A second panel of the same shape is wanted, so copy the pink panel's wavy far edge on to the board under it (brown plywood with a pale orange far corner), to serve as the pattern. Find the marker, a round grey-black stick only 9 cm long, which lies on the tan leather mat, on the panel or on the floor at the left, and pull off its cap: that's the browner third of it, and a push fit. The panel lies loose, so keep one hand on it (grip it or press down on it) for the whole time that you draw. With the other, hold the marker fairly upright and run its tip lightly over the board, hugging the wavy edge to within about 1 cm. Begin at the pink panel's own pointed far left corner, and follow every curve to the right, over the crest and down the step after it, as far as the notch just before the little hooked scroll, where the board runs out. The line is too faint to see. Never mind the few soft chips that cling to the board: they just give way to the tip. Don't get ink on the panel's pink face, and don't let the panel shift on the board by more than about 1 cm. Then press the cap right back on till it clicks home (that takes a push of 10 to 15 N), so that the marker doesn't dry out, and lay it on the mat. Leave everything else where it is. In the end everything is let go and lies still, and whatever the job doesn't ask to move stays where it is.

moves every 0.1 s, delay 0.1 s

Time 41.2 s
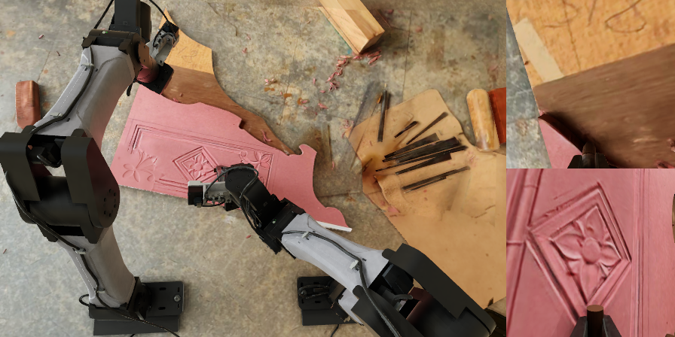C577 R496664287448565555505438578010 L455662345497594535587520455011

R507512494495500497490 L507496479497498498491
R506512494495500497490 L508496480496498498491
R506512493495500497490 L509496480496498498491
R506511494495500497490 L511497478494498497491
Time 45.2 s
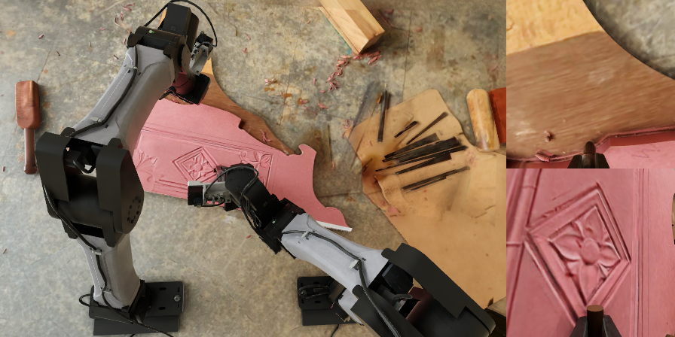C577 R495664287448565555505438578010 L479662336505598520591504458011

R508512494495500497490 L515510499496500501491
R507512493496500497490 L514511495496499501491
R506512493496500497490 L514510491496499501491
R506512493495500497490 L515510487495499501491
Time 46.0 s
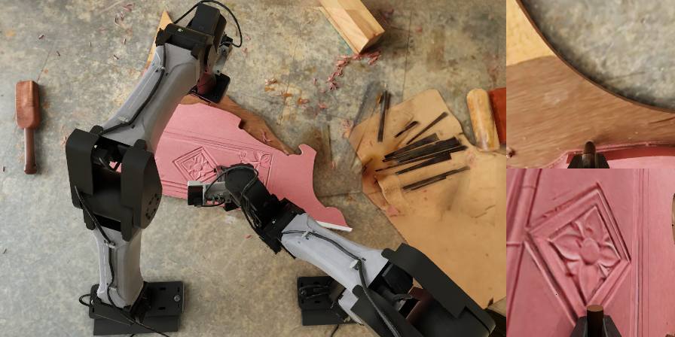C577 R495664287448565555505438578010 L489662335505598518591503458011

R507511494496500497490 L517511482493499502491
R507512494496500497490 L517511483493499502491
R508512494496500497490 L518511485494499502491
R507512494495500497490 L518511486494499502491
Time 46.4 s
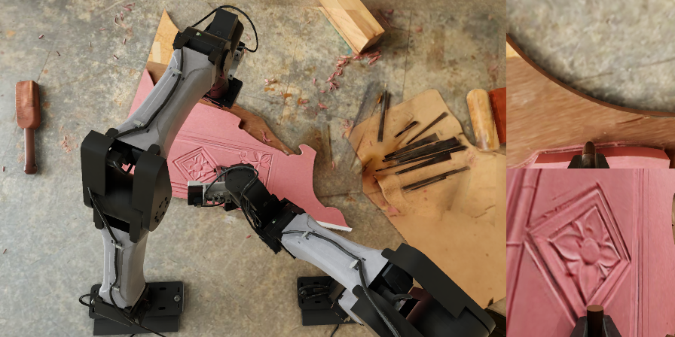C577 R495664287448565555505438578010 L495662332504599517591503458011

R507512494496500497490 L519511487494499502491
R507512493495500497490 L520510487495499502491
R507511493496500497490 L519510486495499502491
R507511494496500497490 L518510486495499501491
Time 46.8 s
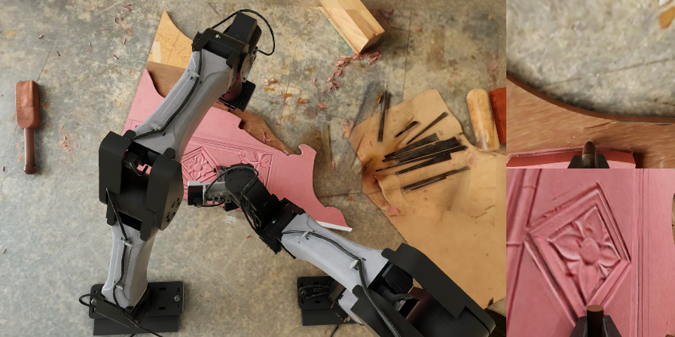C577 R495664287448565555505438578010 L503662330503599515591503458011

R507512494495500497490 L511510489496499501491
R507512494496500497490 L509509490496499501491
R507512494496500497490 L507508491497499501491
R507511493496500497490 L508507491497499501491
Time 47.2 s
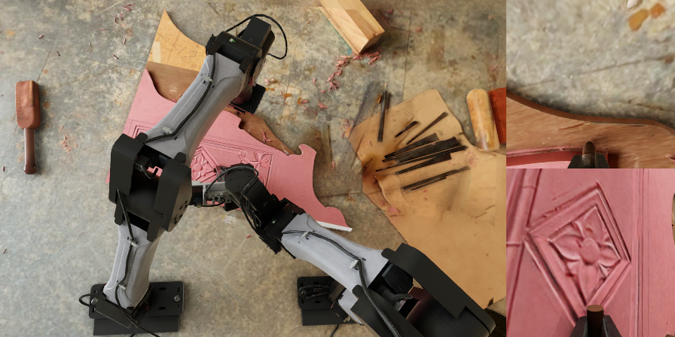C577 R495664287448565555505438578010 L507662329504599514591503459011

R507512494495500497490 L508506491
R507511494496500497490 L508502492499500500491
R507511494496500497490 L507497495501500499491
R507512493495500497490 L503498496
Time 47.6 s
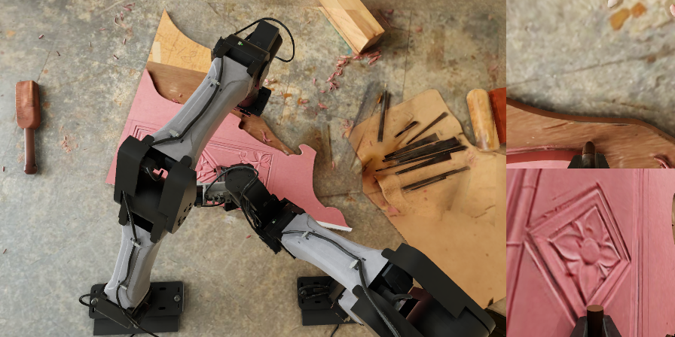C577 R495664287448565555505438578010 L511662327504599514591502458011

R507512494495500497490 L500498498
R507512494496500497490 L499498498
R507512493496500497490 L499498498
R507512493496500497490 L499498498
R507512494495500497490 L499498498
R508512494496500497490 L499498498
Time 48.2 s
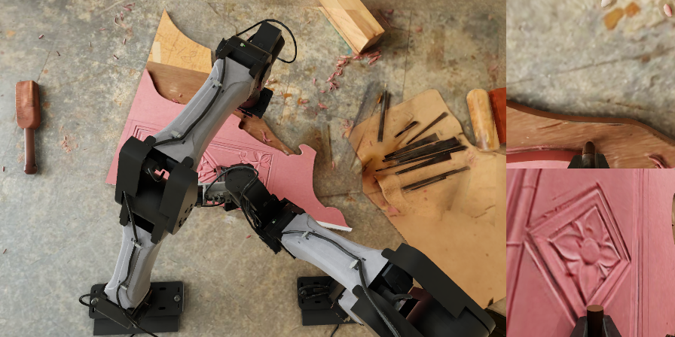C577 R495664287448565555505438578010 L511662327504599514591502459011

R507512494496500497490 L499498498
R507512493496500497490 L499498499
R507511494496500497490 L499498499
R507511494496500497490 L499498499
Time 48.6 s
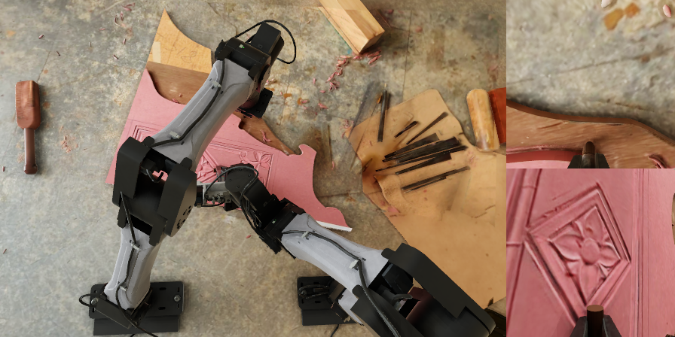C577 R495664287448565555505438578010 L511662327505599515591502459011

R507512494495500497490 L500498499
R507512494496500497490 L500498499
R507512494496500497490 L499498499
R507512494496500497490 L499498499
R507512494495500497490
R507512494495500497490
R507511494496500497490
R507512493496500497490 L498496496
R507511493496500497490 L497493491501500500491
R507512494495500497490 L494492488
R507512494495500497490 L492490489503499499491
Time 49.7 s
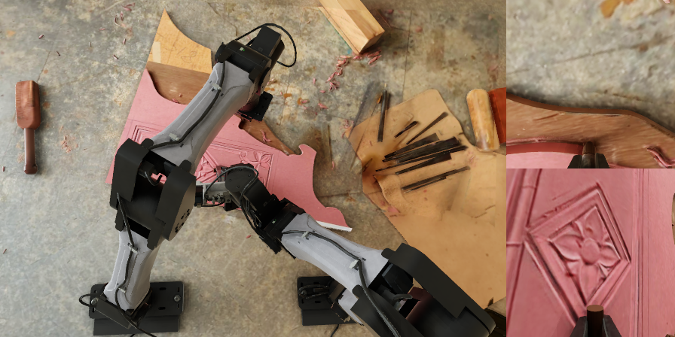C577 R495664287448565555505438578010 L510662322503599512591502458011

R507512494496500497490 L492490493505499498491
R507512493495500497490 L492490496506499497491
R507512493495500497490 L493490501505499498491
R507512493495500497490 L492491498503499500491
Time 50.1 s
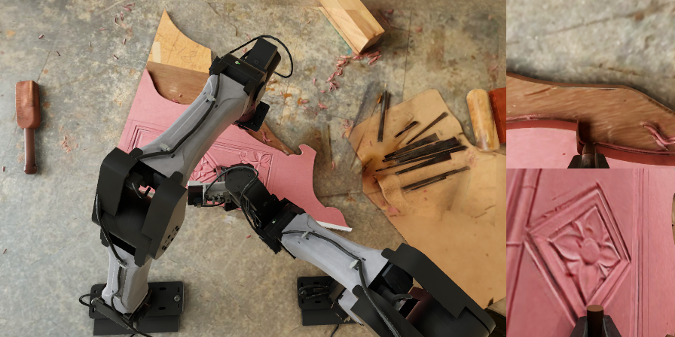C577 R495664287448565555505438578010 L509662318506599515591501458011

R507512493496500497490 L491493495
R507511493496500497490 L490493495
R507512494495500497490 L492494498
R507512494495500497490 L494496500498499503491
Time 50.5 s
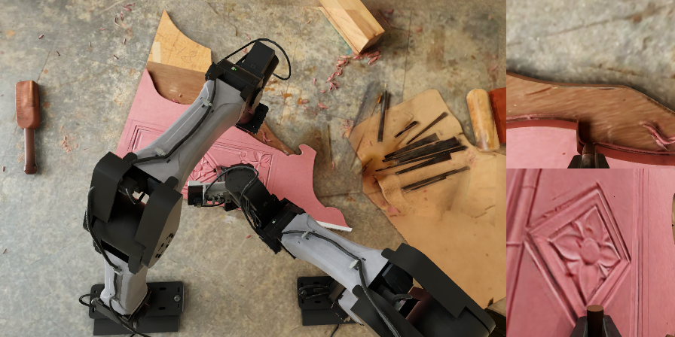C577 R495664287448565555505438578010 L509662318507598517591501458011

R507512494496500497490 L496497501498499503491
R507512493496500497490 L498499503497499503491
R507512493495500497490 L498501504497499503491
R507512494495500497490 L498503504498499503491
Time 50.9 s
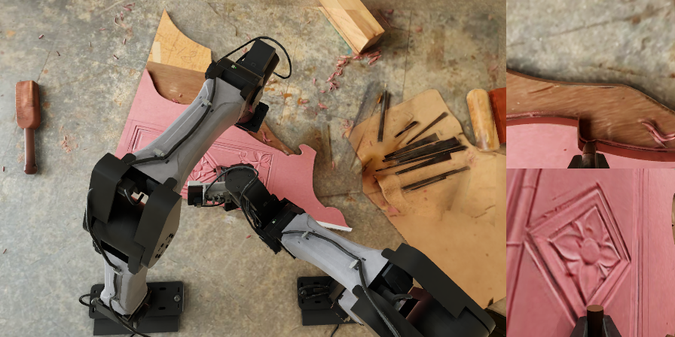C577 R495664287448565555505438578010 L509660318507598516591501458011

R507512494496500497490 L498506504498499503491
R507512493496500497490 L499506506
R507511493496500497490 L499506506
R507512494495500497490 L499506505
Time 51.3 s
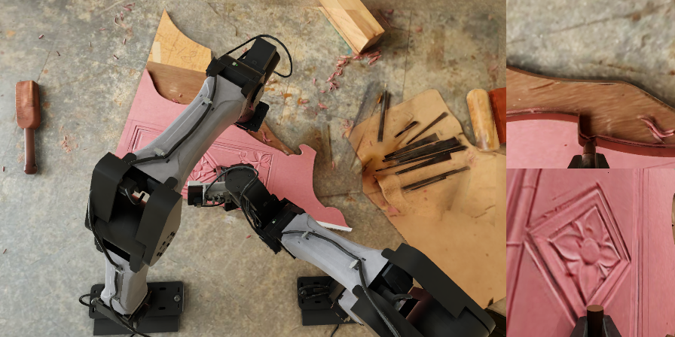C577 R495664287448565555505438578010 L509660318506599515591501458011

R508511494496500497490 L499506505
R508512494496500497490 L499505504
R507512493495500497490 L499505504
R507511493496500497490 L499505503
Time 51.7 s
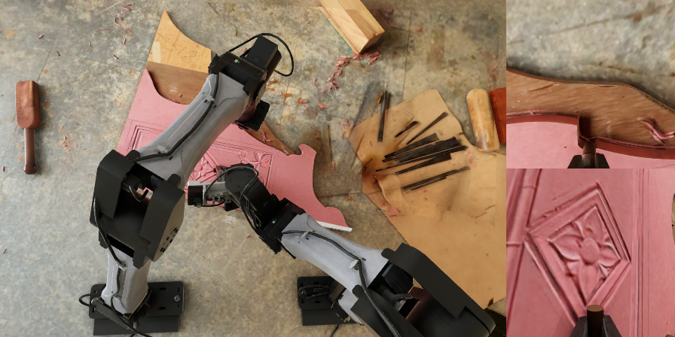C577 R495664287448565555505438578010 L509660318505599514591501459011

R507512493495500497490 L499505503
R507512494495500497490 L499501502
R507512494496500497490 L499498502
R507512493496500497490 L499498502
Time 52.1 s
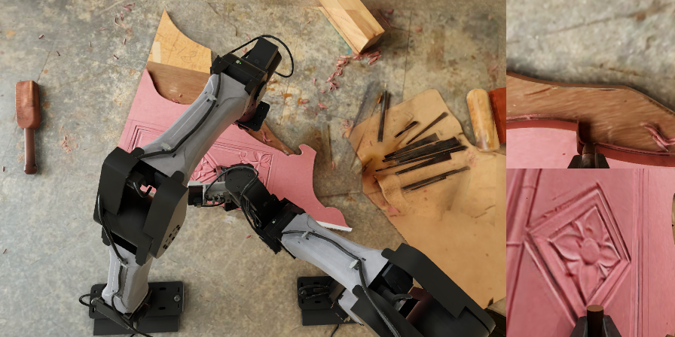C577 R495664287448565555505438578010 L509662319504599513591501459011

R507512493496500497490 L499498502
R507511494495500497490 L499498502
R508512494495500497490 L499498502
R507511494496500497490 L499498502
R507512493496500497490 L500498501
R506512493495500497490 L500498501
R507512494495500497490 L499498501
R507511494496500497490 L502501500500500501491
R507512494496500497490 L505504499498500502491
R507512493496500497490 L509505496498500502491
R507512494495500497490 L512506494497500502491
R507512494495500497490 L515506488496501502491
R507511494496500497490 L518506485495501501491
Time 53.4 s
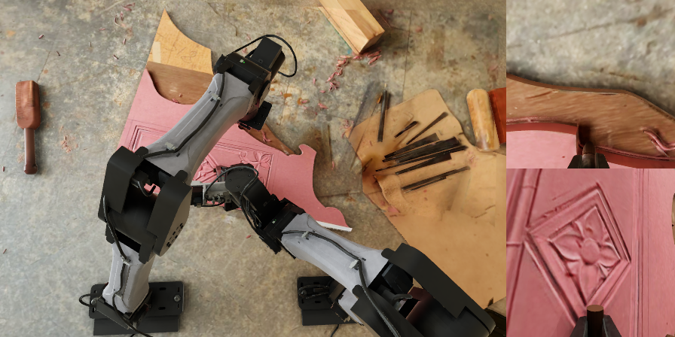C577 R495664287448565555505438578010 L510662319502599514591504459011

R507512493496500497490 L518506482495501501491
R507512493495500497490 L518506480495500501491
R507511494496500497490 L517507480494500501491
R507512494496500497490 L517507480493500501491
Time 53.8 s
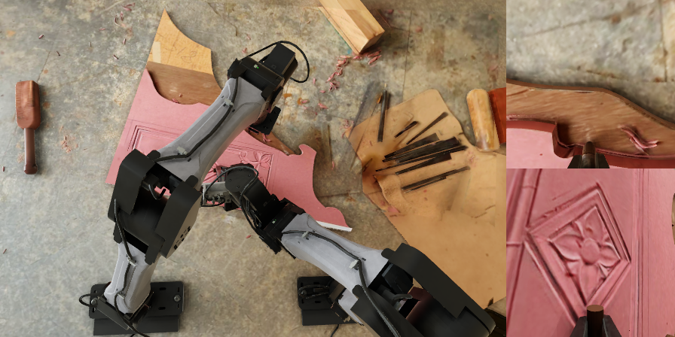C577 R495664287448565555505438578010 L515662316501599514591505459011

R507512494496500497490 L518507480493500501491
R507512494495500497490 L518507480493500501491
R507511494496500497490 L520507480493500501491
R507512494496500497490 L520508480493500501491
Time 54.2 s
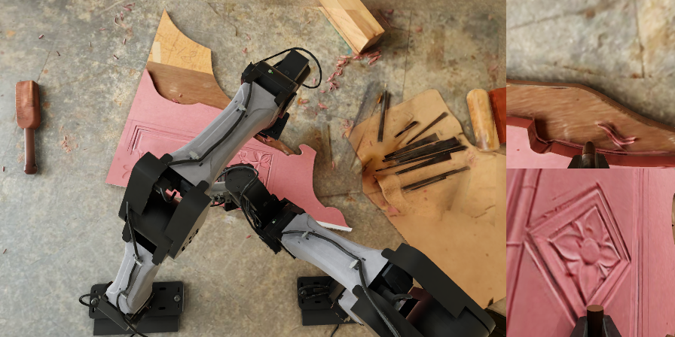C577 R495664287448565555505438578010 L520662313499599512591506459011

R507512493495500497490 L521507480493500501491
R507512494495500497490 L520507480494500501491
R507512494496500497490 L521507480494500500491
R507512493496500497490 L522507480494500500491
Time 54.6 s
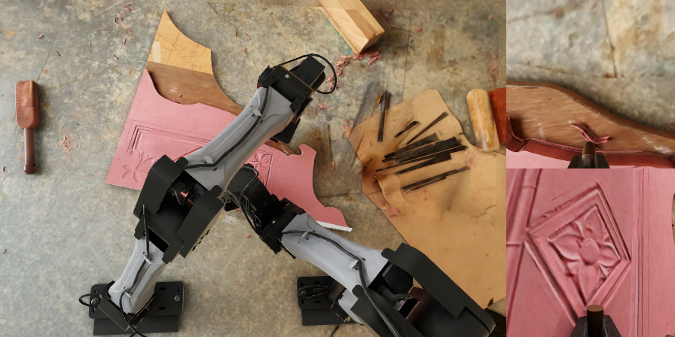C577 R495664287448565555505438578010 L525662311497599512591507458011

R507512493495500497490 L522507481494500500491
R507512494495500497490 L523507481495500500491
R507512494495500497490 L521507479495500500491
R507512493496500497490 L521507478494500500491
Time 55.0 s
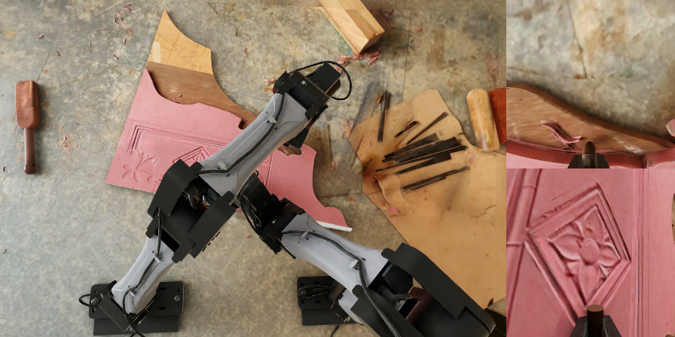C577 R495664287448565555505438578010 L531662309497599512591508458011

R507512493496500497490 L519506478494500500491
R507512493496500497490 L517506479494500500491
R507512494495500497490 L514506479494500500491
R507512494495500497490 L511506482494500500491
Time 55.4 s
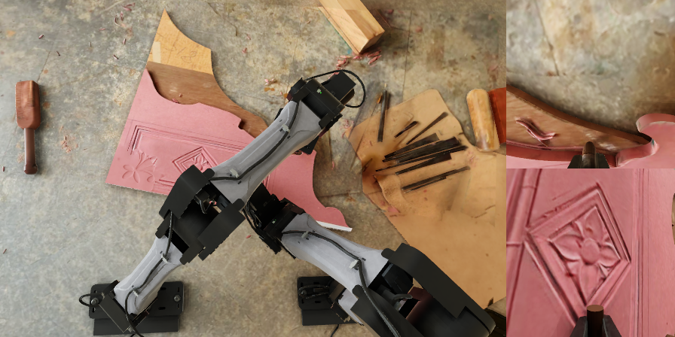C577 R495664287448565555505438578010 L536662306497599512590508458011

R507512494496500497490 L512502489496500498491
R507512493495500497490 L515499495498500496491
R507511493496500497490 L513499495498500496491
R507512494496500497490 L511499494497500496491
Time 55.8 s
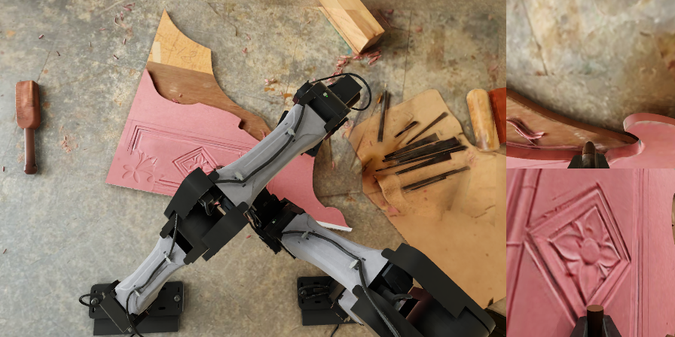C577 R495664287448565555505438578010 L538662306497599513591508459011

R507511494496500497490 L509500493497500497491
R508512494495500497490 L509500493497501497491
R507511494496500497490 L509500493497501497491
R507512493496500497490 L509500493497501497491
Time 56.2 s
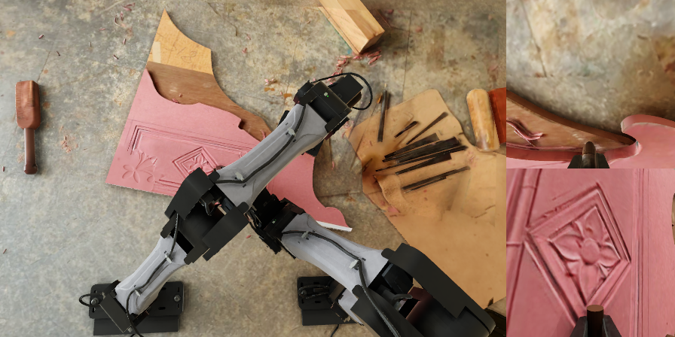C577 R495664287448565555505438578010 L539662305498599513591507459011

R507512493495500497490 L507501494497501498491
R507512494495500497490 L504502495
R507512494496500497490 L501502496
R507512493495500497490 L498501497
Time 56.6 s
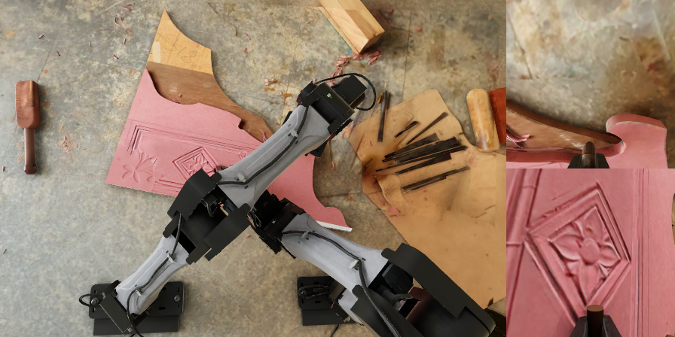C577 R495664287448565555505438578010 L541662304500599511591504458011

R507512493495500497490 L498500499
R507512494496500497490
R507512493496500497490
R507512493496500497490
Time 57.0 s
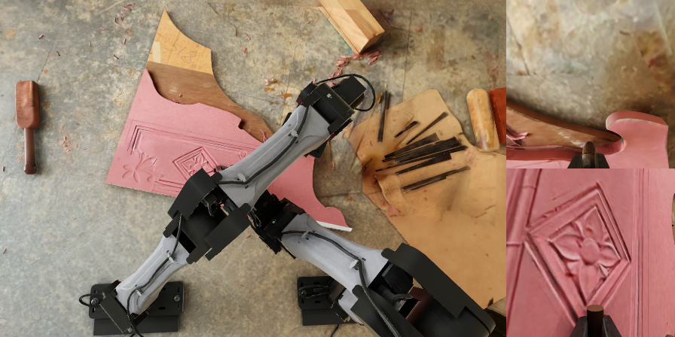C577 R495664287448565555505438578010 L541662304500600510591504458011

R507512494495500497490
R508511494495500497490 L501485505503500497491
R507511494496500497490 L503470508505500495491
R507511493496500497490 L503464510506500494491
R507512493495500497490 L503453509508500492491
R507512494495500497490 L499448505508500491491
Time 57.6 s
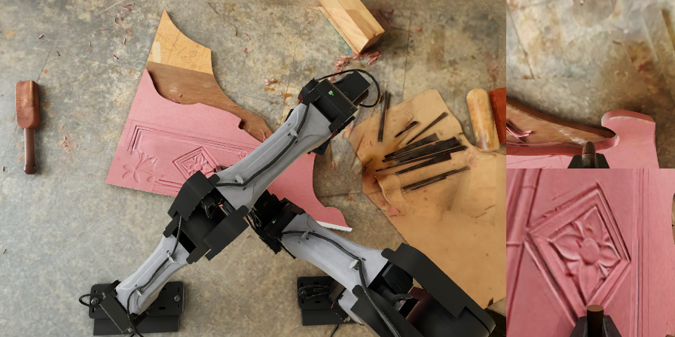C577 R495664287448565555505438578010 L543658305503599513591502458011

R507512494495500497490 L498448503507500492491
R507512493496500497490 L489440504508500489491
R507512493496500497490 L480438504508500486491
R507512493495500497490 L480447503507500487491
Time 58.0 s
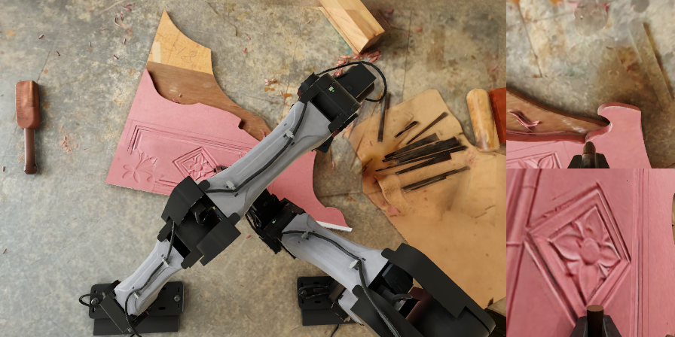C577 R495664287448565555505438578010 L540649303507599514591500458011

R508499494495500502490 L471442512509500481491
R508486494494499507490 L464440517511501476491
R507481493494498512490 L458444514510501476491
R507475495495498516490 L463442515512502475491
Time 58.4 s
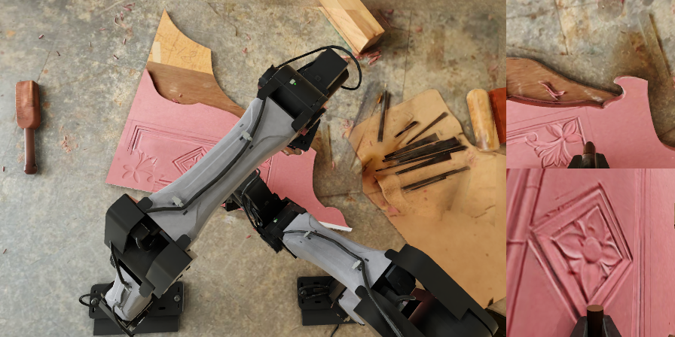C577 R497664286446567551504442581010 L526638303519597516592488463011

R504469499497499520490 L471446514514504475491
R499468502500500518490 L484460509512505481491
R497462505502500520490 L481465506511505482491
R495455508504500523490 L478465505511505481491
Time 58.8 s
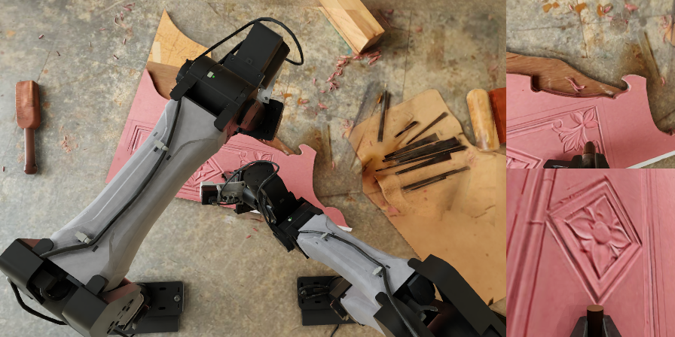C577 R500664283440567544508451587010 L517628304534591522590475463011

R496449511505500526490 L468463502512504480491
R494448514508500524490 L474461504513504482491
R492444515510499525490 L476460501514505482491
R492441516511499527490 L476464496514506481491
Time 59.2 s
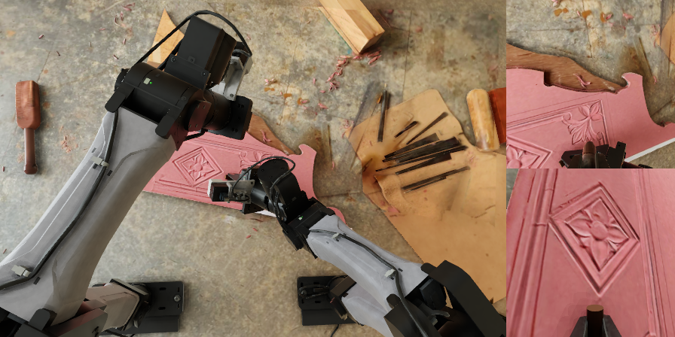C577 R502662283433563540515458590010 L507623304545585525586465464011

R495437517511500529490 L467468492513505480491
R494440516512500526490 L474469495513504483491
R494438516512499526490 L478472489515505483491
R495438515513499526490 L482478484515506483491
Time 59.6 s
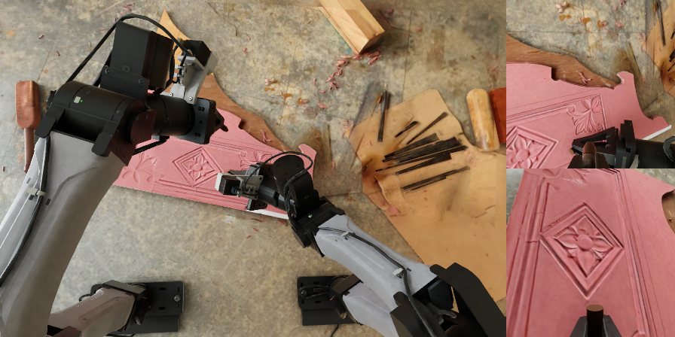C577 R503658284425553539522465591010 L496619300556578529582454465011

R498438515513499525490 L479483479514505483491
R498440513513499524490 L481480485515504484491
R496444512514499520490 L491478492515505488491
R497445511514499519490 L501485494515506491491
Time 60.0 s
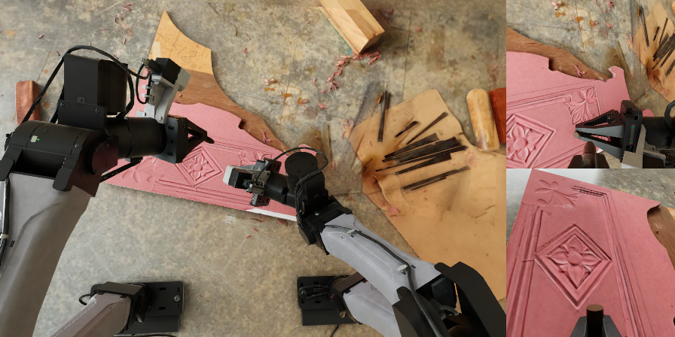C577 R504653286418543538528471592010 L489619293565570531576445465011

R499447511514500518490 L506491496514505492491
R501449511514500517490 L506496495513504493491
R501451511514500516490 L506493497513504494491
R500452510514500515490 L507489499513503494491
